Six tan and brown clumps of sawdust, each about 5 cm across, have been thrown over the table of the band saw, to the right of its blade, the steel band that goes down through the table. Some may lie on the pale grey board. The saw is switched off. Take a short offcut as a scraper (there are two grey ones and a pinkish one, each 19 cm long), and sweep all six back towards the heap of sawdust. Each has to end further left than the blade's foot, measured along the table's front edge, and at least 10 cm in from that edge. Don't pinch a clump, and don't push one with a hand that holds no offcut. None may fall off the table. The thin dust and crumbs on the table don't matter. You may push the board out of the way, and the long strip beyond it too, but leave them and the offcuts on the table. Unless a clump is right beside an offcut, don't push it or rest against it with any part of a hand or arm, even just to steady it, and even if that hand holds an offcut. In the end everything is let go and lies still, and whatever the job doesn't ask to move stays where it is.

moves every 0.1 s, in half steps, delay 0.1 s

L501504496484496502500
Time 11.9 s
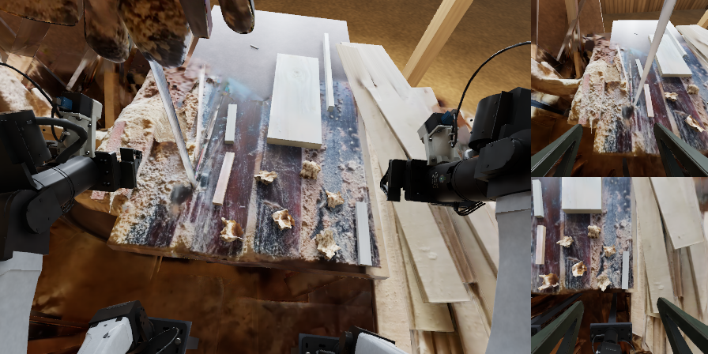C556 R572600317503588547600501492092 L434599329505557582600500494092

L503506493468492504500
L507496494459494508490
L507486496457494510490
L509490496457494510490
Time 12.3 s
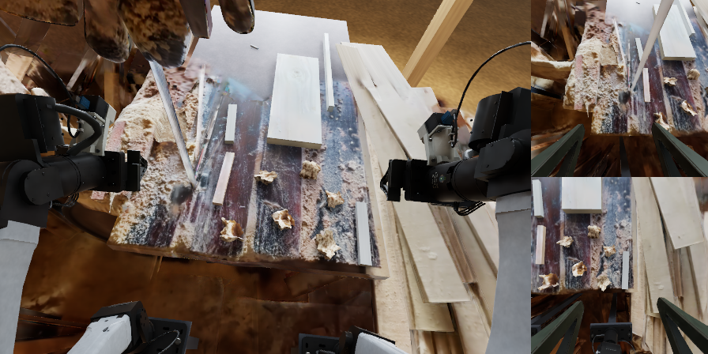C556 R572600317503588547600501492092 L437604327506578562600498493083

L512488497459494510494
L516496496457494508491
L519502495457492508494
L544528487469494507495
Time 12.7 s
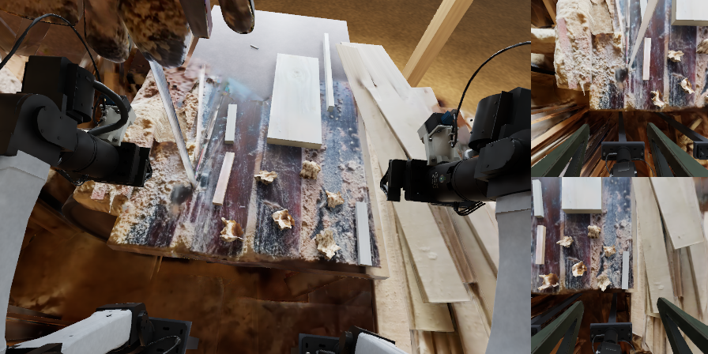C556 R572600317503588547600501492092 L443608323503595531600499493071

L565552480483494506500
L587578496489496505500
L595594519493494504500
L586596551497494503500
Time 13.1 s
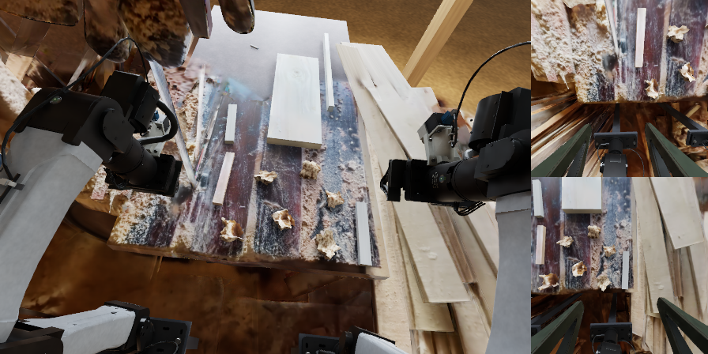C556 R572600317503588547600501492092 L459620325503597525599500488070

L572602569495494503500
L555606577497494505500
L549610575497498505500
L540620563497498505487
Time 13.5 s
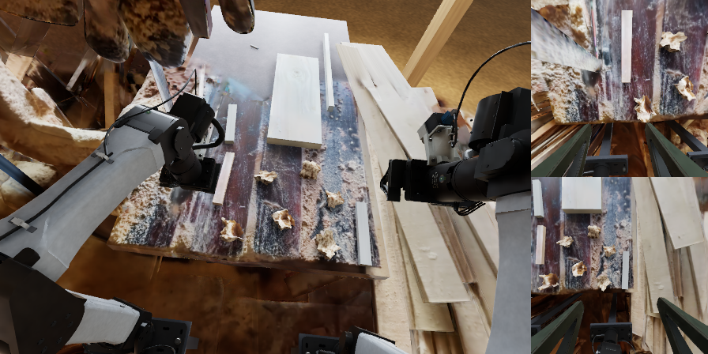C556 R572600317503588547600501492092 L469636337503597525599500488070

L534628556497498505487
L522632534495498505491
L512634518495500505500
L502602508497500505500
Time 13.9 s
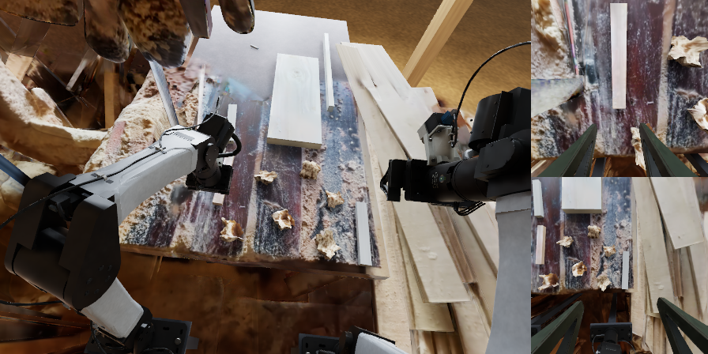C556 R572600317503588547600501492092 L475658346504597525599499488054

L499570506500500502500
L499534506
L497516503
L496510499
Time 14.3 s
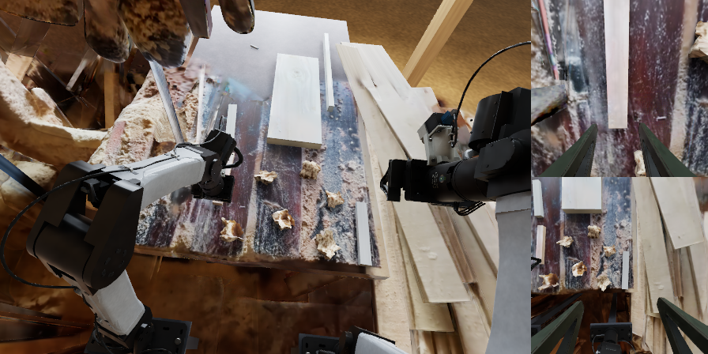C556 R572600317503588547600501492092 L475666346504597525599499488054

L496508501
L498506500
L498506500
L498506500
L496506501
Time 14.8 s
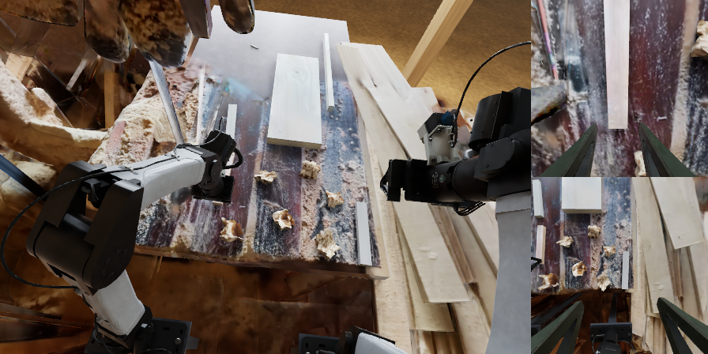C556 R572600317503588547600501492092 L475666346504597525599499488054

L496504501
hold
hold
hold
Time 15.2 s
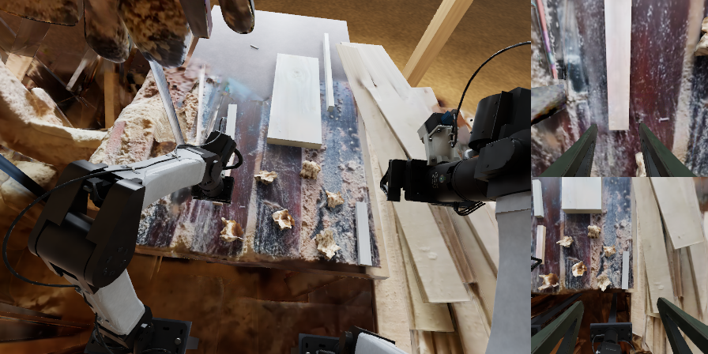C556 R572600317503588547600501492092 L475667346503597525599500488054

hold
L502512501500504502500
L504524501501508506500
L503530497501508506500
L503528495499508504500
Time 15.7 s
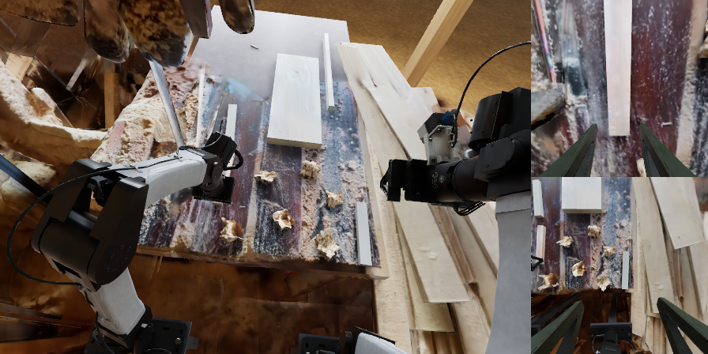C556 R572600317503588547600501492092 L475670347502597526599502487054

L501518498500502500500
L500512498499498496500
L500506498499496496485
L501502498497498497485
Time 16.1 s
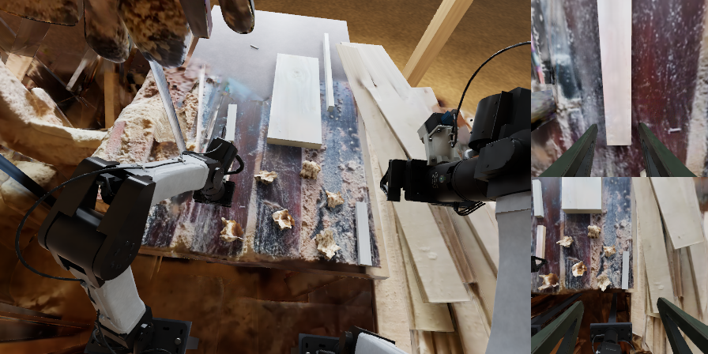C556 R572600317503588547600501492092 L475672346502596526599502486047

L504500499499498496493
L504500499
L504500499
L504500499
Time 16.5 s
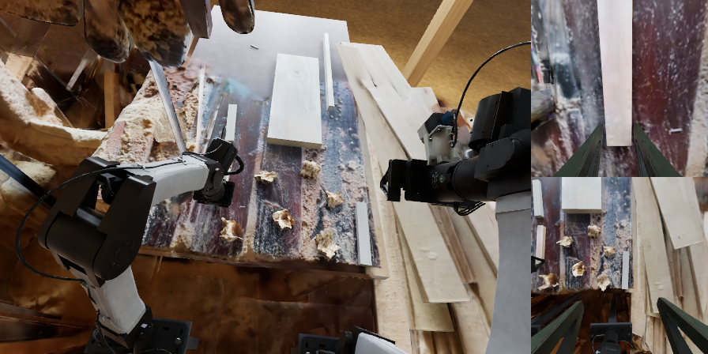C556 R572600317503588547600501492092 L475673347502596526599502486040

L504500499500500498461
L504498499500500498461
L502500500500500498473
L502500500500500498473
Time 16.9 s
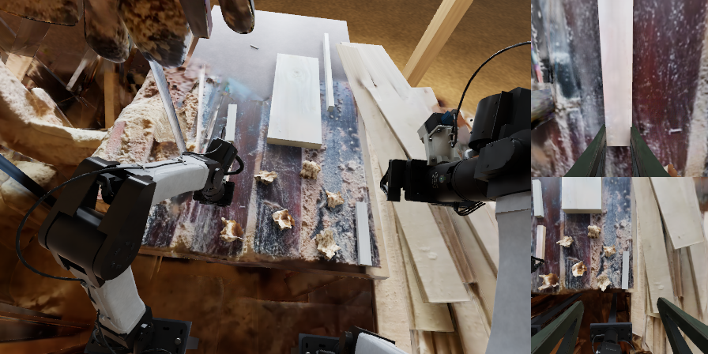C556 R572600317503588547600501492092 L475673346502596526599501487028

L502500500500500500473
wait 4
R524496490502510500500 L506440507504498499490
R546494479502520500500 L511380514510494498490
R570500475500530500500 L549366499513492495490
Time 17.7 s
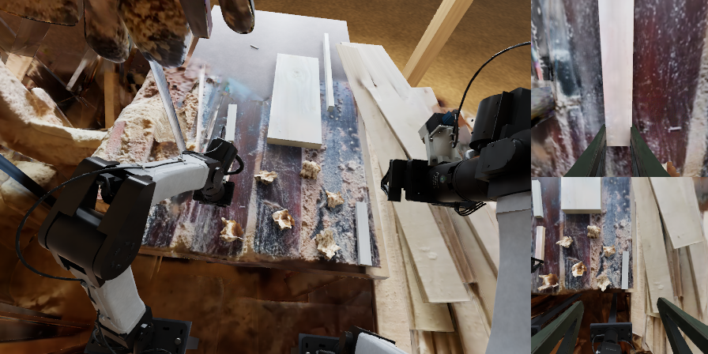C556 R575600316505588547599501488092 L474670344500598520599503488028

R578506473498534500500 L592370490522490489490
R578500463500534500500 L623414465519492491490
R574494456502534500500 L627456445511490495490
R571494452501534498500 L626470441509490496490
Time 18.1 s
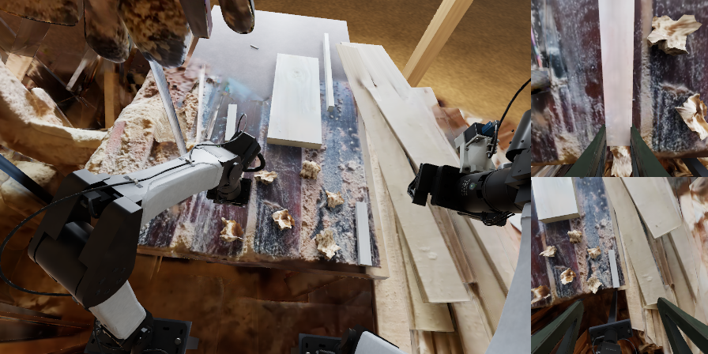C556 R588600311514588545595501468092 L492658336504597524599499486028

R568494451501534498500 L626470443509488496490
R564494448501534498500 L627472445509488496490
R561494444501532498500 L628474443509488496490
R547496456502526500500 L628474443511488495490
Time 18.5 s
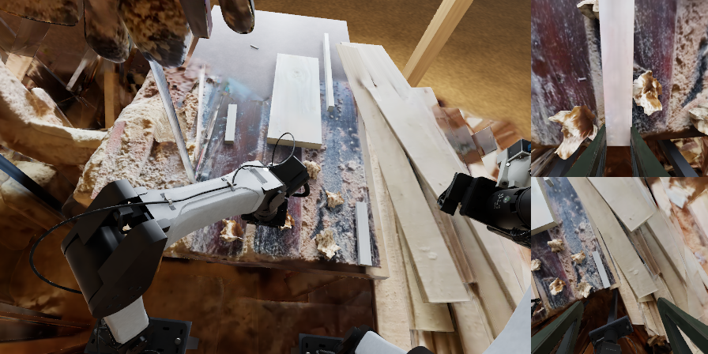C556 R600600302524588541586501449092 L516657320505597523599498485028

R534500469500518500500 L628474443511488495490
R517500484500510500500 L628476443511490493490
R508500492 L630476442511490493490
R505500495 L628476441511490493490
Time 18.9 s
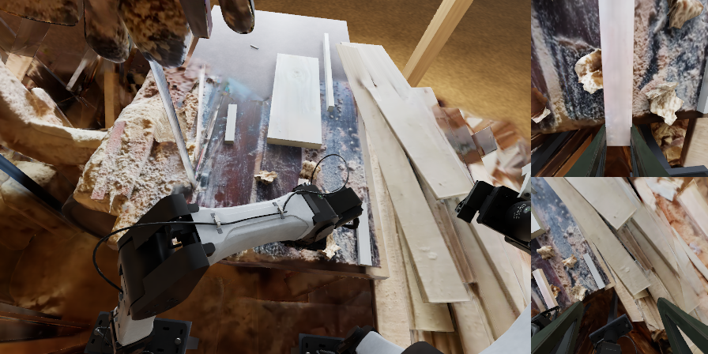C556 R603600300526588540583501445092 L536656309507597523599497485028

R505500495 L630474440511492493490
R505500495 L625476439511492493490
R503500497 L621478440513492493490
L598482452513494495490
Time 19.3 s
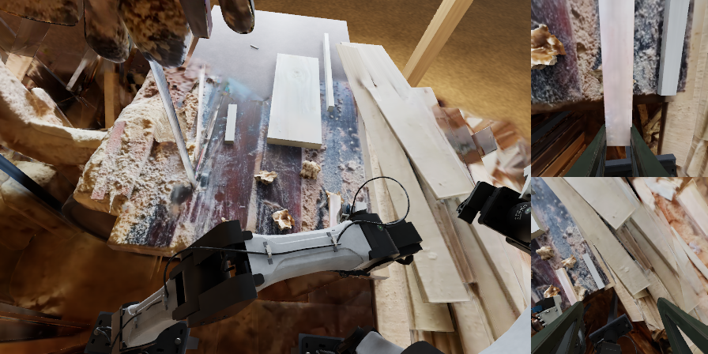C556 R603600299526588540583501444092 L556655295507597523599497485028

L576484464513494495490
L541484492509498496490
L518484516505500495490
L506492523505500497490
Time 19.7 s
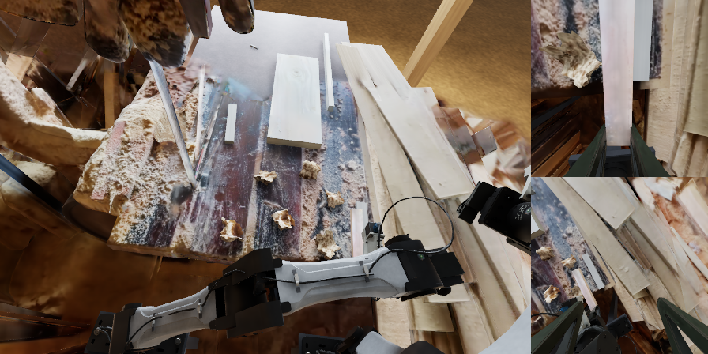C556 R604600299526588540583501444092 L565656289507597524599497484028

L504500526
L501500522
L498500517
L495498514
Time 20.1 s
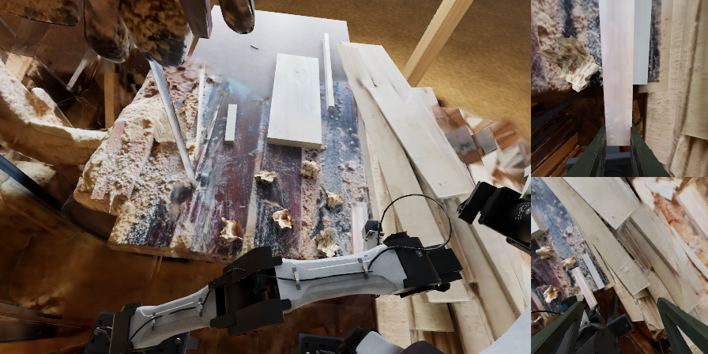C556 R604600299526588540583501444092 L566656290508597524599495485028

L497498513
L497496513
L497494515
L499494513
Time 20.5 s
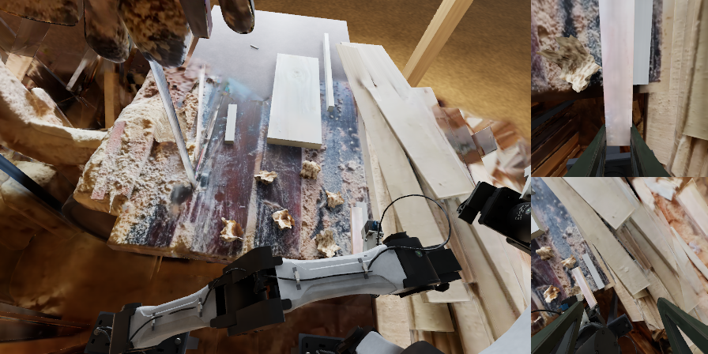C556 R604600299526588540583501444092 L565656290508597524599496485028

L498494511
L500496508
L499496506
L501496504
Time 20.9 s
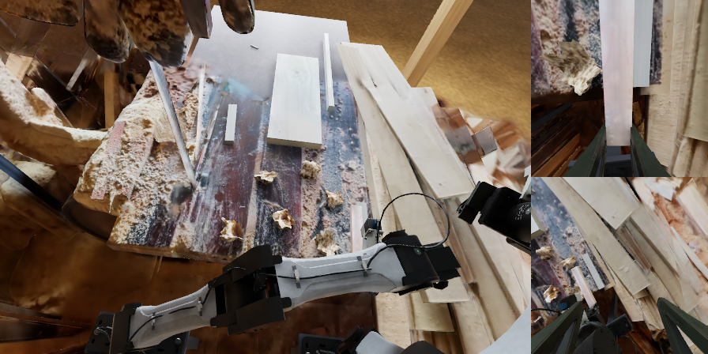C556 R604600299526588540583501444092 L565656291507596525599497484028

L500496502
hold
hold
hold
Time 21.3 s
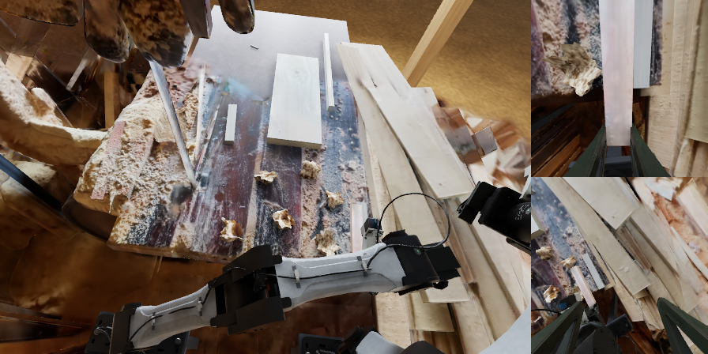C556 R604600299526588540583501444092 L565656292507596526599497484028

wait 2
L499536506501500504490
L498576511505500511490
L492598510506500515490
L487610505502500518490
L484596502500500516490
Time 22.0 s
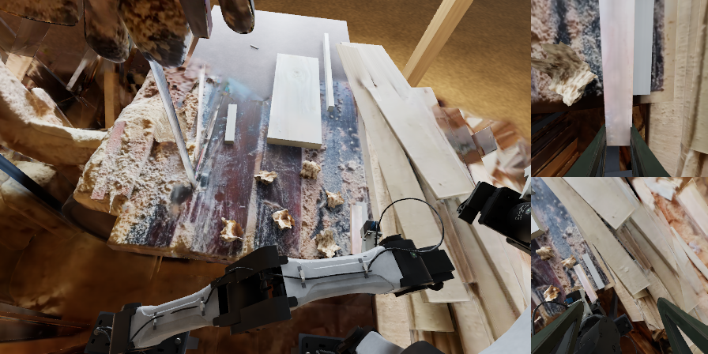C556 R604600299526588540583501444092 L566667293505596529599499485028

L485572499499500513490
L492536494497504505490
L497512488494506501490
L463504492494520501490
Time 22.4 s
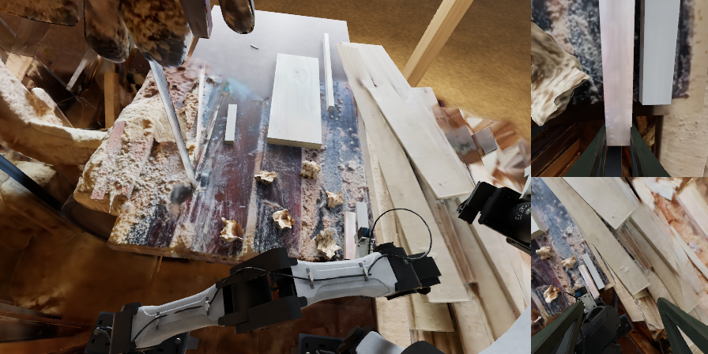C556 R604600299526588540583501444092 L566673293505596529599500483028

L433500493494532501490
L401500497493538506490
L389500502494538510490
L392500503494538508490
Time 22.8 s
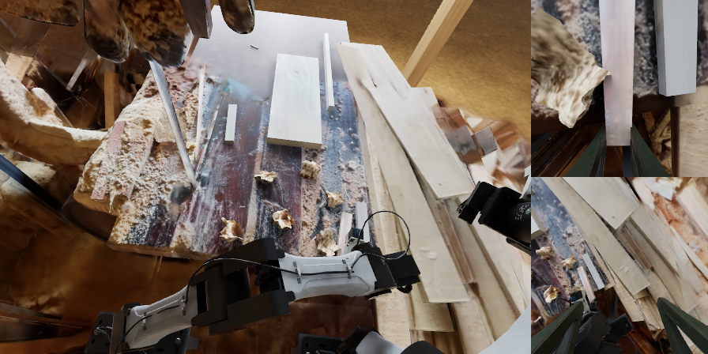C556 R604600299526588540583501444092 L553673295510596528595500468028

L395500500493538506490
L397500500493538506490
L397500500493536506490
L399500497495534503490
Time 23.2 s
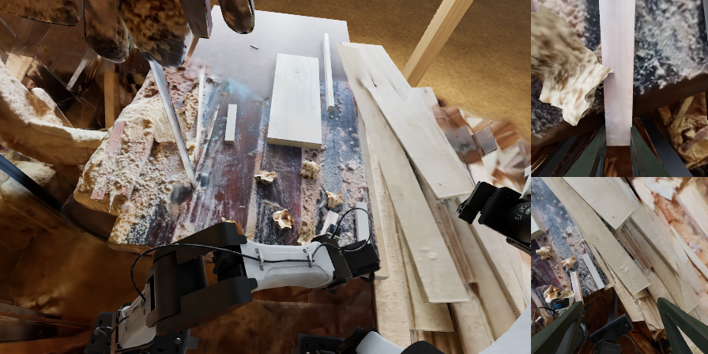C556 R604600299526588540583501444092 L538672297512596526589501455028

L401498497494534501490
L401498497494532501490
L403498496494530501490
L407498497494528499490
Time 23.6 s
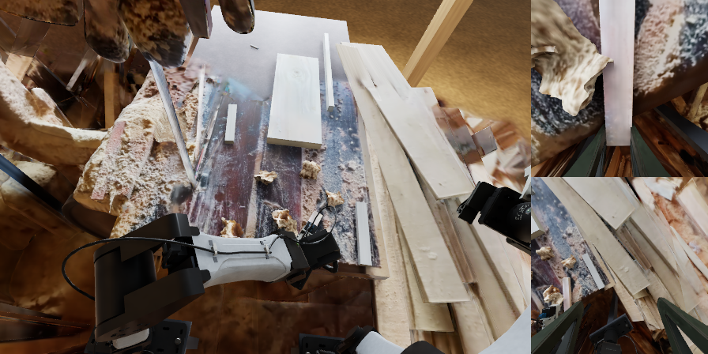C556 R604600299526588540583501444092 L519672299514596524582502443028

L408498495494526499490
L412498494495524497490
L414496494495522495490
L407500489494520499490
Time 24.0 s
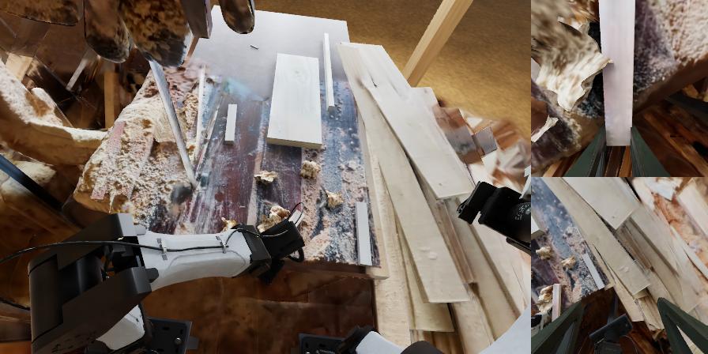C556 R604600299526588540583501444092 L504672301514596523578503438028

L405502488492520500490
L408502487491520498490
L410502486491520498490
L414502485493520496490
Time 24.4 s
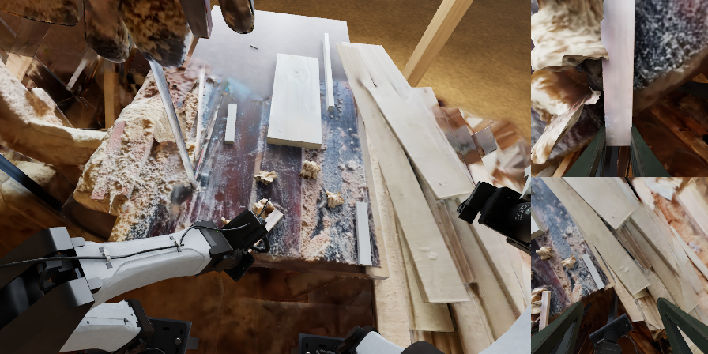C556 R604600299526588540583501444092 L487672303514597522576504435028

L419502486493520496490
L419504486495520495490
L421506486494520493490
L423504486494520493490
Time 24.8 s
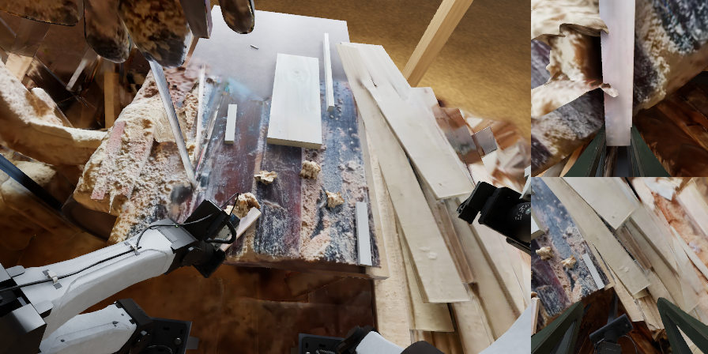C556 R604600299526588540583501444092 L468672304513597521575504434028

L425504487494520493490
L431492504500520492490
L433482520506522490490
L432488516504520491490
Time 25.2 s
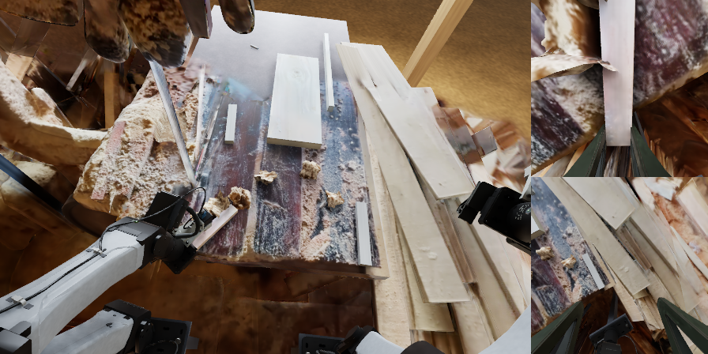C556 R604600299526588539583501444092 L452671306512597520576504435029

L431494512502520489490
L440492514502518489490
L450492516504516489490
L457490516506516490490
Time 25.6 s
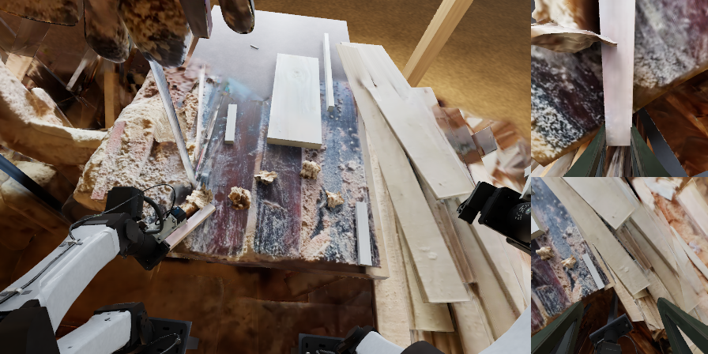C556 R604600299526588539583501444092 L438672307512597519576503435029

L459490518506514490490
L459490518504510491490
L455490519504506491490
L470488520506502492490
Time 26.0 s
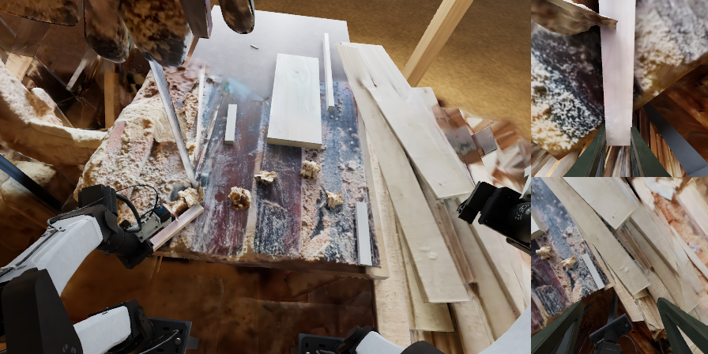C556 R604600299526588539583501444092 L430672307516597516574499432028

L484488520507498494490
L502482524509494496490
L509478529511492495490
L512450524510488498490
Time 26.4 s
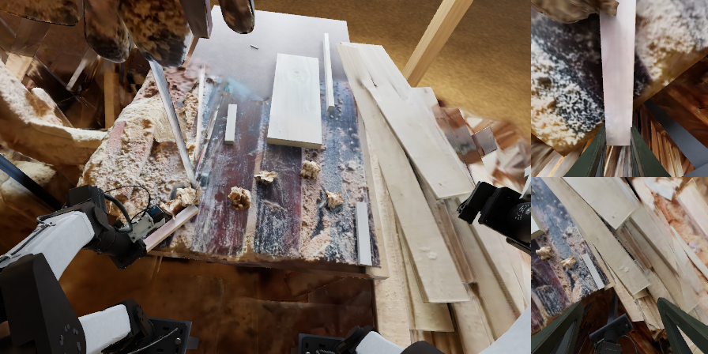C556 R604600299526588539583501444092 L429672307516598515574499432028

L515420519506484501490
L536396522511482502490
L557390521510480500490
L598434514509480496490
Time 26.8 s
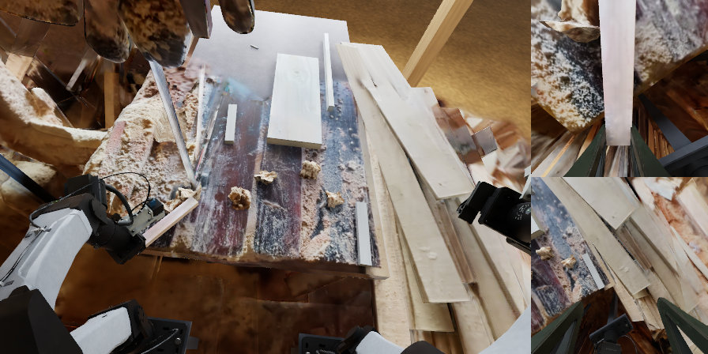C556 R604600299526588539583501444092 L433659307512598517576502435028

L627480507507478494490
L652492509504480491490
L659492510501478487490
L658492506501478487490
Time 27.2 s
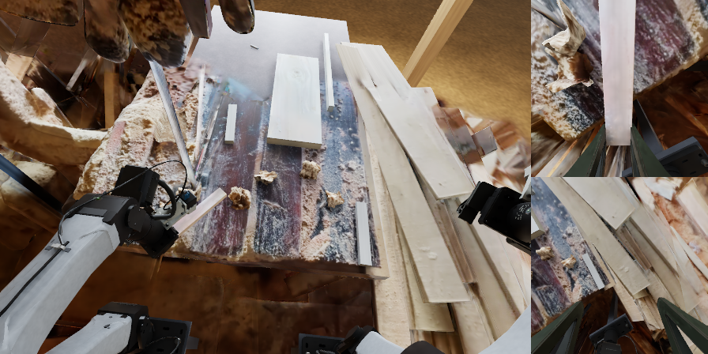C556 R604600299526588539583501444092 L460656309513597521574505433028

L658488508501480487490
L660486505504482489490
L661488503502484489490
L660488499500486490490
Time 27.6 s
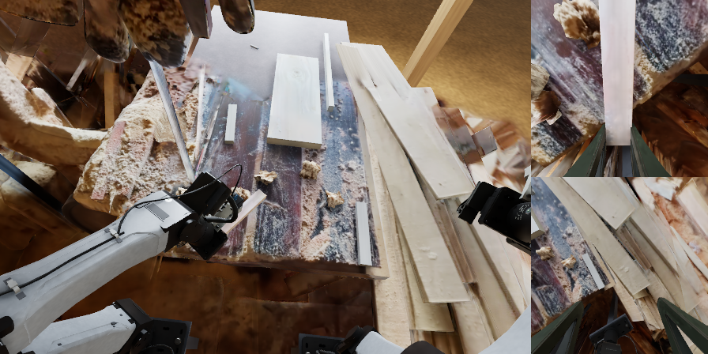C556 R604600299526588539583501444092 L483655309515596522573504432028

L660488497500488490490
L657490494498490492490
L651494489497492497490
L651496489497494497490
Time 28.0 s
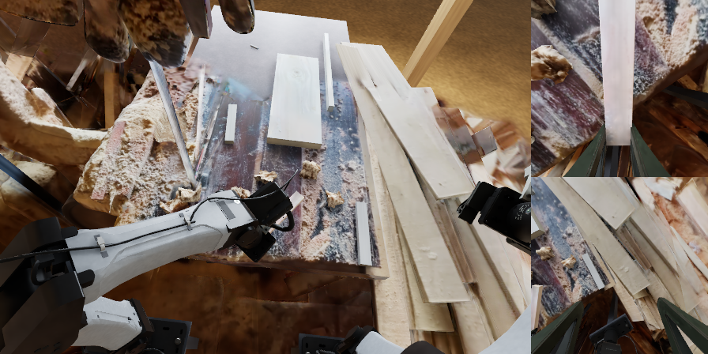C556 R604600299526588539583501444092 L512655308516596522573503432028

L651496487499496496490
L653494478494500493490
L652494466491506490490
L627494464491508490490
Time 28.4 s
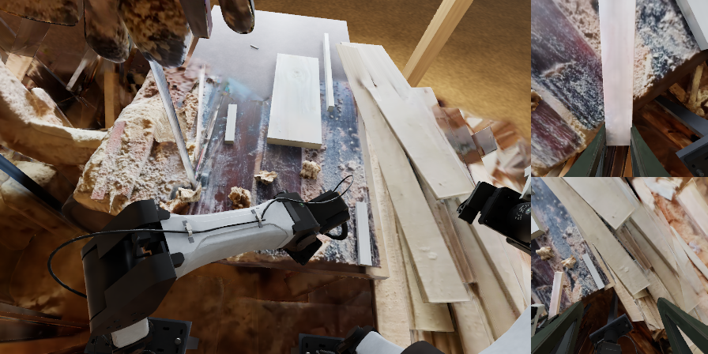C556 R604600299526588539583501444092 L533655307517596521572503431028

L602496461492508492490
L554496485495502495490
L522498507499494496490
L499504513498494500490
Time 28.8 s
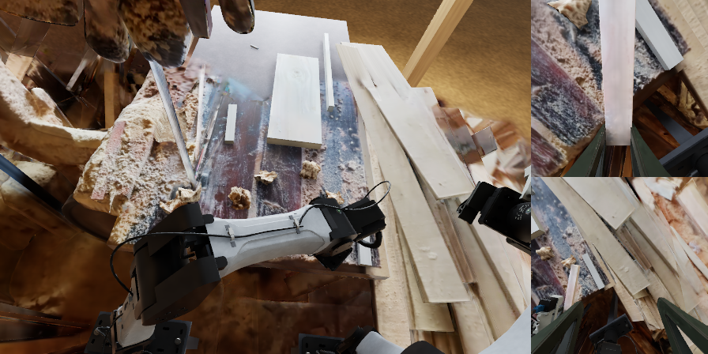C556 R604600299526588539583501444092 L544655305519596520570501429029

L491508513497494503490
L492508510497494503490
L497508503
L501508498
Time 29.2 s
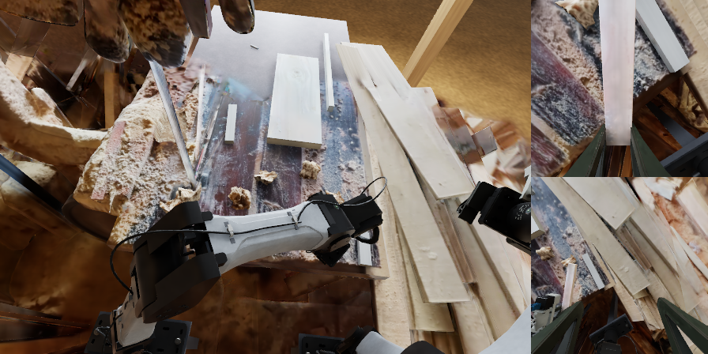C556 R604600299526588539583501444092 L543655307518596521571502430029

L503508497
L503508497
L503504497
L506498499
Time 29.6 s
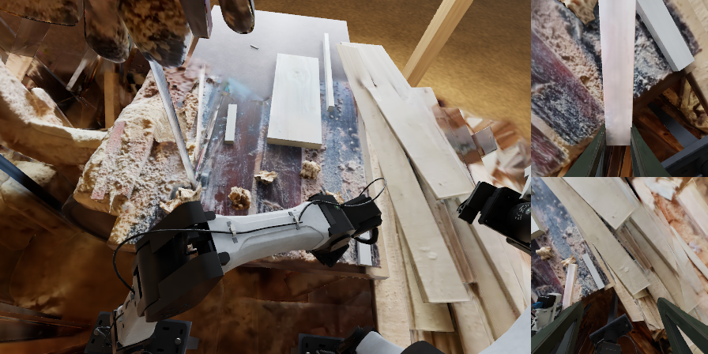C556 R604600299526588539583501444092 L542656307516597520572502430029

L506494499
L504496499
hold
hold
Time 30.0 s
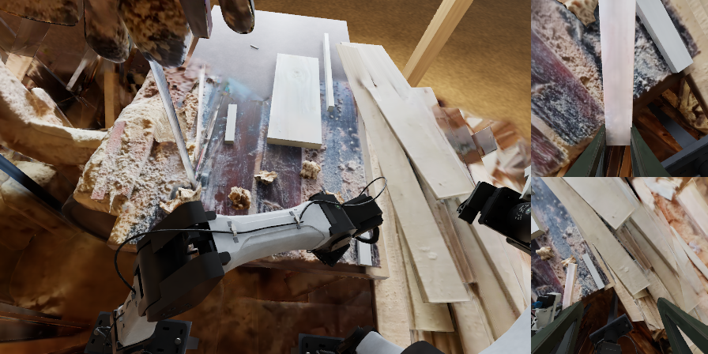C556 R604600299526588539583501444092 L543656307517596520572502431029

hold
hold
hold
hold
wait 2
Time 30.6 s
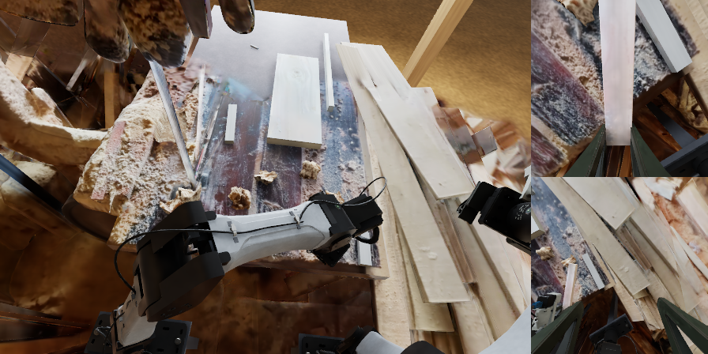C556 R604600299526588539583501444092 L543656307518596520572501431029

L501540485499502502490
L499580471
L495606468495500505490
L480616466493498512490
L483590473494500510490
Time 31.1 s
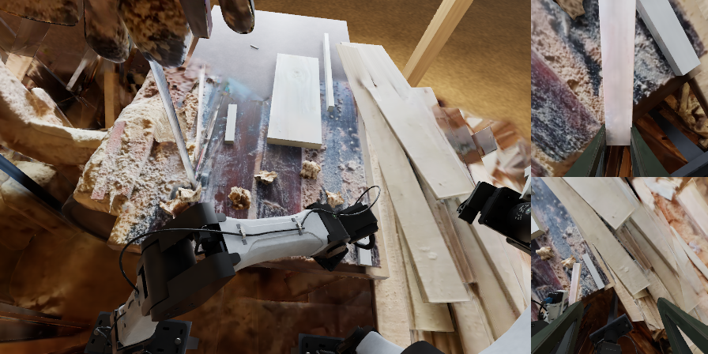C556 R604600299526588539583501444092 L544667305519596520573500431029

L485564481497500507490
L491528498499496504490
L494506510500492502490
L495502540500470500490
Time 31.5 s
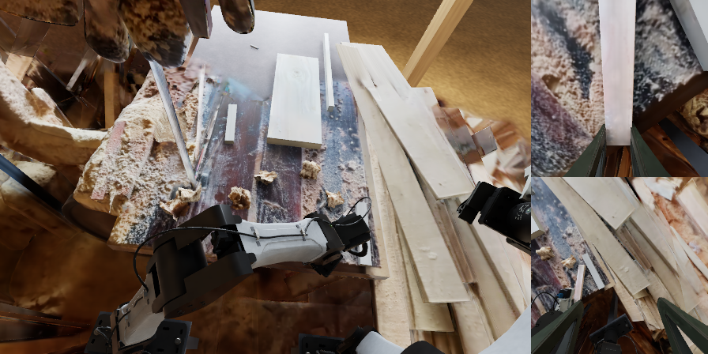C556 R604600299526588539583501444092 L544672305517597519574500433029

L499500566502450500490
L493500584504434499490
L483502584504428499490
L459504561504428501490
